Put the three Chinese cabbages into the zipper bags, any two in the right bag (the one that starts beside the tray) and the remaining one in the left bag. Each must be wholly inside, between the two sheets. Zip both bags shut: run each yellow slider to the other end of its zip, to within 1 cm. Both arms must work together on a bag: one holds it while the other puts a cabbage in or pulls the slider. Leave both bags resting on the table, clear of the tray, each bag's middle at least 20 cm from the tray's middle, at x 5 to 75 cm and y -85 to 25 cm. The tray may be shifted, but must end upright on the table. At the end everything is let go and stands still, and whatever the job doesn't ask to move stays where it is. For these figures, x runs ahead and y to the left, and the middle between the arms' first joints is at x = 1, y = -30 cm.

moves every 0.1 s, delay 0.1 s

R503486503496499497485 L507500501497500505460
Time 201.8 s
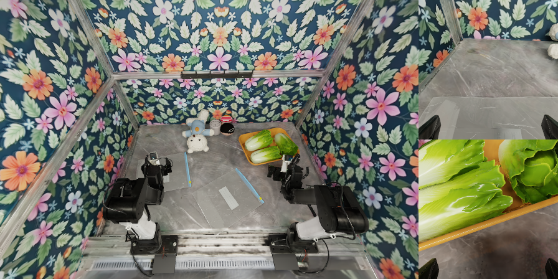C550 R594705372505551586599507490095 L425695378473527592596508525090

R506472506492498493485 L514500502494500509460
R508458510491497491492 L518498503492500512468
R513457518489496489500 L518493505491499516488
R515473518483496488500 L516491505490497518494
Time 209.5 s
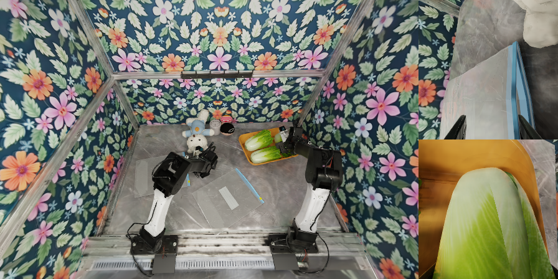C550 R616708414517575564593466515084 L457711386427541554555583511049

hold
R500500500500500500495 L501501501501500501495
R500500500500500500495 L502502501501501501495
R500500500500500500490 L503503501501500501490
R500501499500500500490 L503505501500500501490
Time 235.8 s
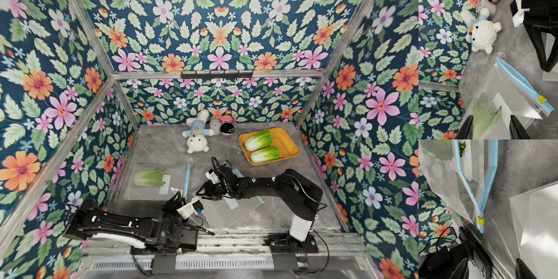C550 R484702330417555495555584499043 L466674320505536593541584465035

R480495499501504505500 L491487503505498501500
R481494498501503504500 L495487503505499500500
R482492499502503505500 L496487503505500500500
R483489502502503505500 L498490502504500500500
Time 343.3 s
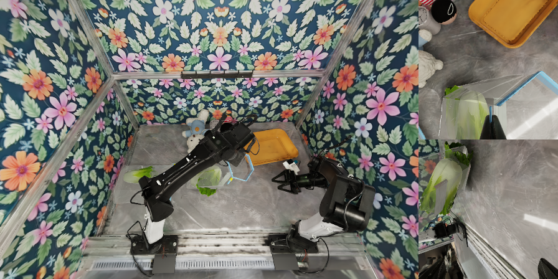C550 R576687338417555512554584494084 L523648354522583551579515441001

hold
hold
L502499501
L503500501
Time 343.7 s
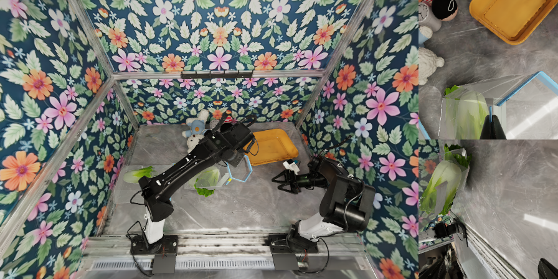C550 R576687338417555512554584494084 L522648354521584551579516441001

L504500501
L504501501
L504501501
L504501501
L504501501
L504501501
L504501501
L504501501
L504501501
L511514502503499502500
L517527504505496504500
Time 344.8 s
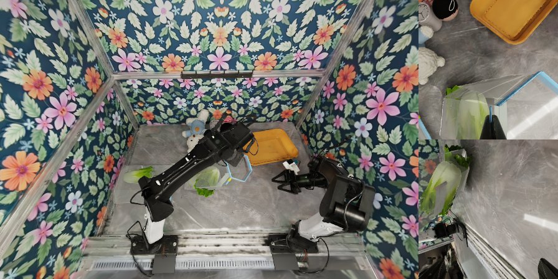C550 R576687338417555512554584494084 L523648354521584551579516441001

L514526504505496504500
L515533505506494506500
L513535507507491507500
L508527508507491505500
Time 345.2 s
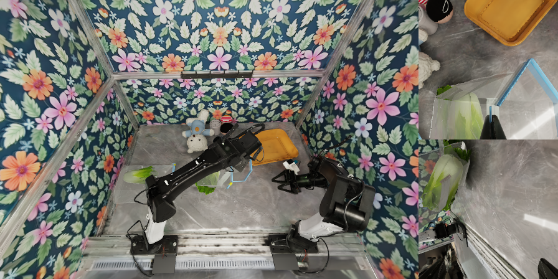C550 R576687338417555512554584494084 L529656354517582555579523442001

L509531508507491506500
L510534507509491506500
L507525507508492505500
L509530506508492505500
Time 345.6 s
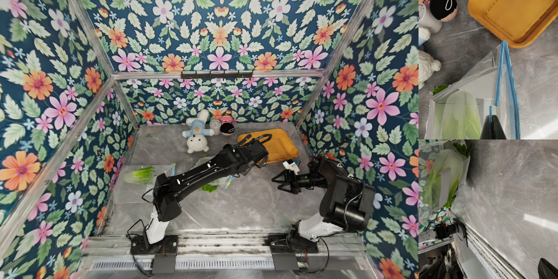C550 R576687338417555512554584494084 L533666355509579560580531448001

L508532507509491506500
L507537508510489508500
L506542507510489509500
L503543506510489510500
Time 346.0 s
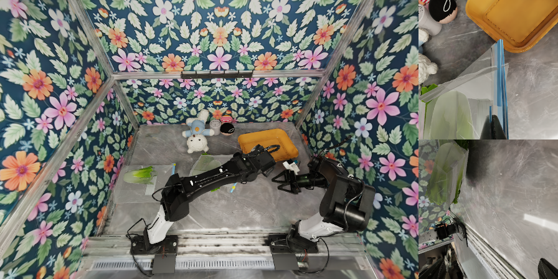C550 R576687338417555512554584494084 L539676356502575566580538454001

L501539505510489510500
L499534505510489510500
L497529506510489509500
L496521505509491507500
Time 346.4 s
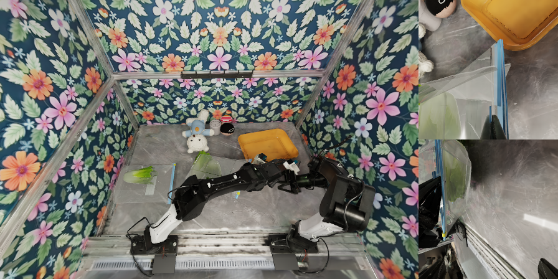C550 R576687338417555512554584494084 L543690357491569572580548463001

L492509503508493506500
L492506502507493505500
L493505502506494505500
L494508502505494506500
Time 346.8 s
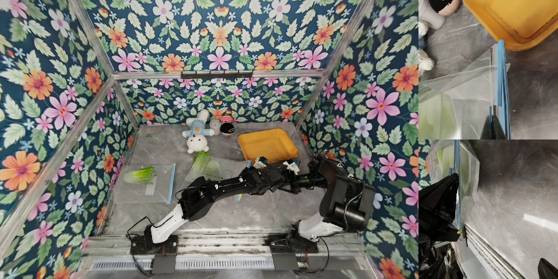C550 R576687338417555512554584494084 L544693358488566574580550468001

L492509502505495507500
L492508501506495507500
L491506500506495506500
L491503501506495505500
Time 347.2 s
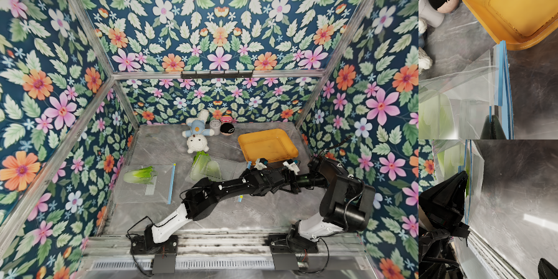C550 R576687338417555512554584494084 L545697358484565575580553471001

L491500501505496505500
L490498501504496505500
L490497501504497504500
L490497500504497504500
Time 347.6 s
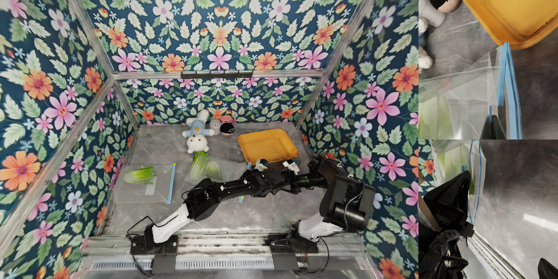C550 R576687338417555512554584494084 L545697358484564575580553471001

L490498500504497505500
L490499500503497505500
L492500500502498504500
L495501500
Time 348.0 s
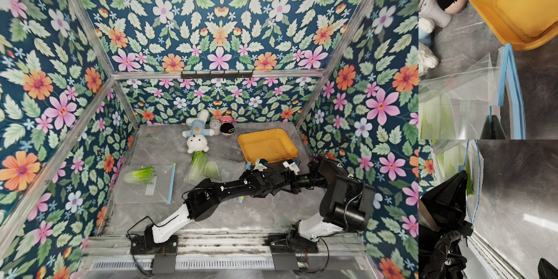C550 R576687338417555512555584495084 L543696358480561577579556475001

L498501500
hold
L500502499
L500502499
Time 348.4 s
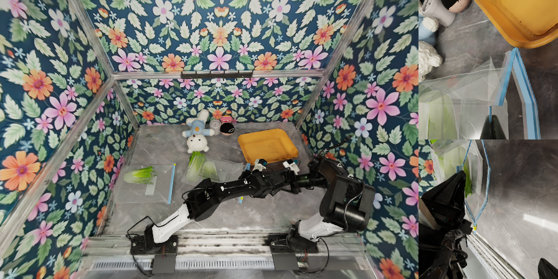C550 R576687338417555512555584495084 L542696358479560577578557476001

L500502499
L500502500
L500502500
hold
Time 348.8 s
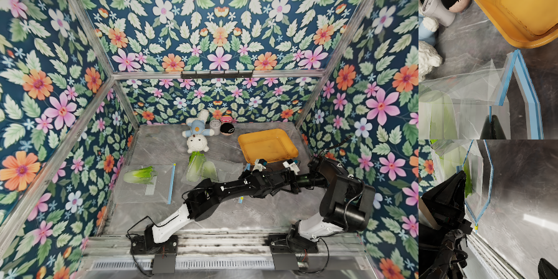C550 R576687338417555512555584495084 L542696358479560577578557476001

L500502499
hold
hold
hold
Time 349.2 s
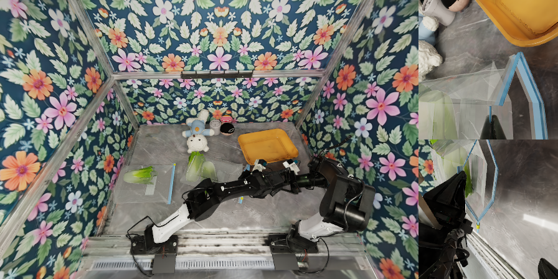C550 R576687338417555512555583495084 L542696358479560577578558476001

hold
hold
hold
hold
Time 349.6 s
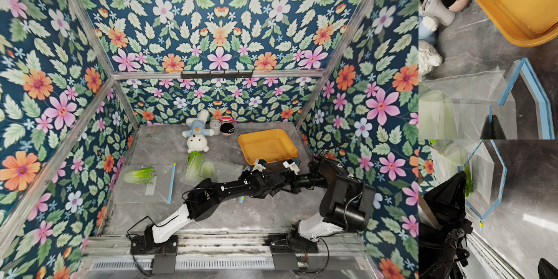C550 R576687338417555512555583495084 L542696358479560577578558476001

hold
hold
R500505498500501500460 L501500500500500499540
R500511497499502499460 L501500500500500499540
